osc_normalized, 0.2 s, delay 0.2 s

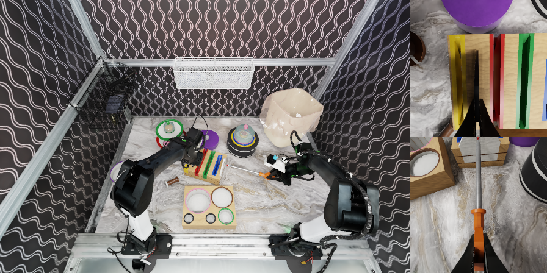R 267 -232 93, 14 66 -74, 95 -30 -9, 10. L 354 121 88, 32 -11 -94, -32 -95 0, 4. Camera -130 56 870, 63 1 -77, 1 -100 -1

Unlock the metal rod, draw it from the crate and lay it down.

[0.006, -0.051, -0.032, -0.059, -0.039, 0.011, 1.00, -0.002, 0.001, 0.031, -0.004, -0.011, -0.005, 0.35]
